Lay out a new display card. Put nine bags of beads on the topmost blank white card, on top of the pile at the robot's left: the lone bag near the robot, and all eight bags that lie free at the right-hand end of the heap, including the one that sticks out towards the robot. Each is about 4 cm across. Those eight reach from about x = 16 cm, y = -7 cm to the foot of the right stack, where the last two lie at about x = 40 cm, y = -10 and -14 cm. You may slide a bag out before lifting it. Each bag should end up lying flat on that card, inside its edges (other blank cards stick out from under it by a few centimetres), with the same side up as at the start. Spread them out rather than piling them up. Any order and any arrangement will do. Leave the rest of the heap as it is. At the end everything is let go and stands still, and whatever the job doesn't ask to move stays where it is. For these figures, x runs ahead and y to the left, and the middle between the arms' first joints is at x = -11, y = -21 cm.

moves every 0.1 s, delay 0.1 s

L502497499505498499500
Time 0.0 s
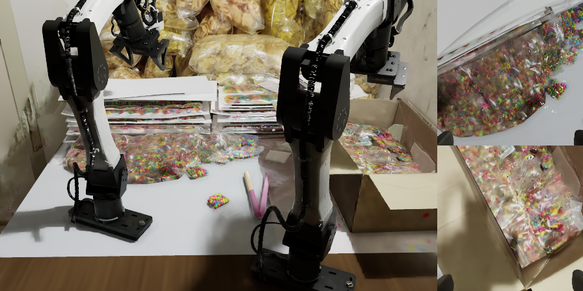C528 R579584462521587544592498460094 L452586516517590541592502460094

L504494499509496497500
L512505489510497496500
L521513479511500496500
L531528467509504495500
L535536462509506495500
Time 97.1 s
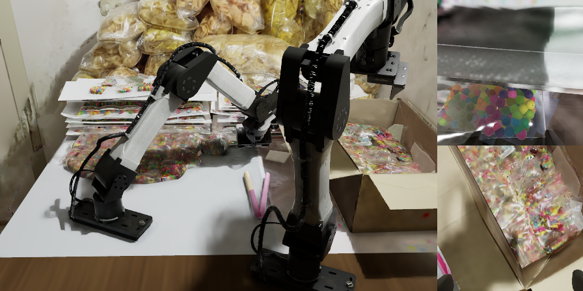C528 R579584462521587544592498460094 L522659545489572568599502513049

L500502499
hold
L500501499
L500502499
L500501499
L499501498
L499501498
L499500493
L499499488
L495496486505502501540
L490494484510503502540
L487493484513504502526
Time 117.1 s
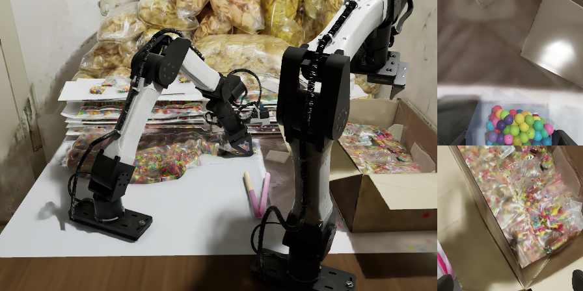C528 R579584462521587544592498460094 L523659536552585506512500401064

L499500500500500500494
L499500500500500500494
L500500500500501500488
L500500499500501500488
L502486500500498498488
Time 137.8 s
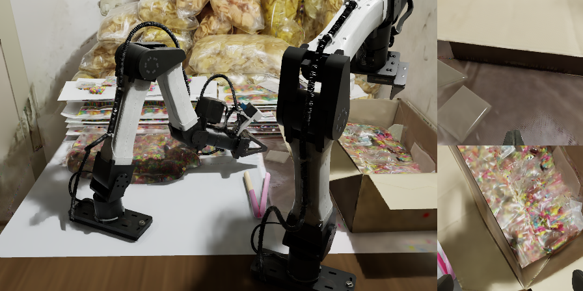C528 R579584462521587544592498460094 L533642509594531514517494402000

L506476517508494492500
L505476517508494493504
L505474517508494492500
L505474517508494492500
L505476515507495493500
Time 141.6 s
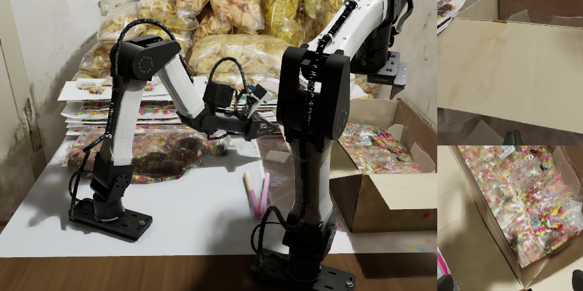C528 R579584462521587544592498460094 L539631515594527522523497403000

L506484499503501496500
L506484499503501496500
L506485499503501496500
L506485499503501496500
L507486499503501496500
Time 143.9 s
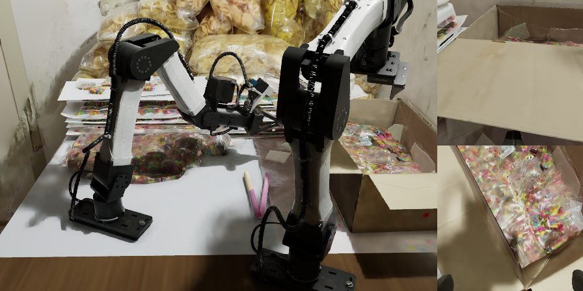C528 R579584462521587544592498460094 L541625515595522522523500403000

L455527486492500512540
L446517488492497514540
L446506490493496515540
L454493491496496512540
L461488492497497510527
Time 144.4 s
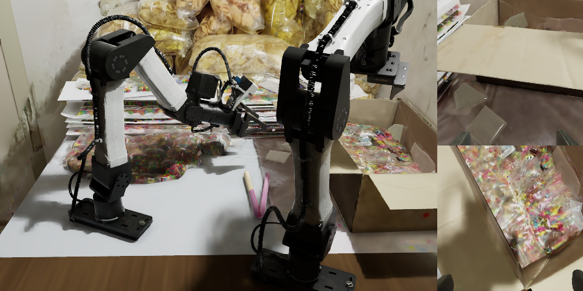C528 R579584462521587544592498460094 L527621511593528523524500403074

L471502493495498509511
L479516495493499509500
L487525496492499509500
L490526497493500508500
L491522498494500507500
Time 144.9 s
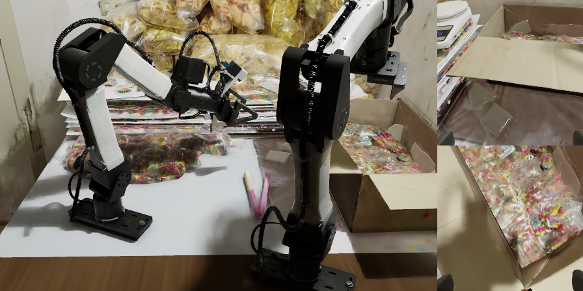C528 R579584462521587544592498460094 L520613510592530526526502404093

L492519498495500506500
L492518499495499505500
L493516499496499505500
L494514499496500504500
L495512498497500503500
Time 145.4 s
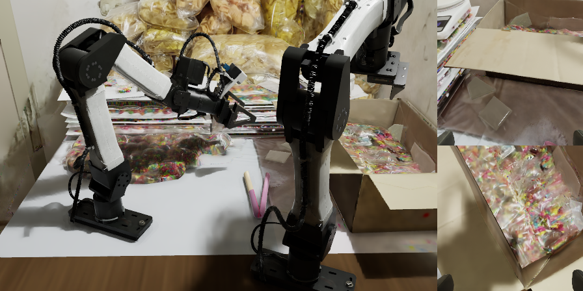C528 R579584462521587544592498460094 L519616510591533525526501404093

L497509498498500502500
L499506498
L500502499
hold
hold
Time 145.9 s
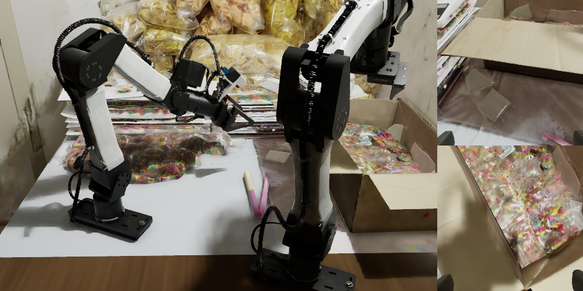C528 R579584462521587544592498460094 L518618510590536525527499404093

hold
hold
hold
hold
hold
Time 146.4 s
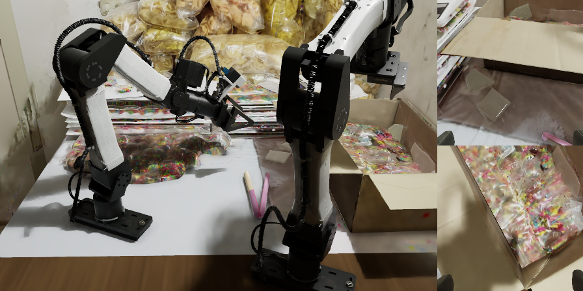C528 R579584462521587544592498460094 L518618509590536525527499404093

hold
hold
hold
hold
hold
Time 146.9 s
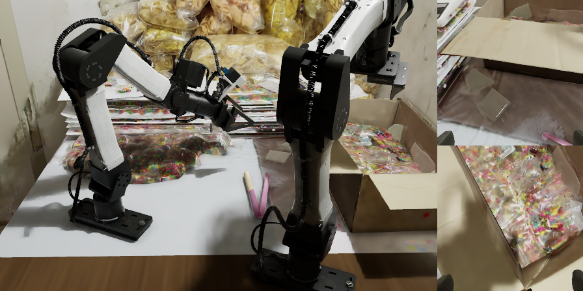C528 R579584462521587544592498460094 L518618509590536525527499404093

done
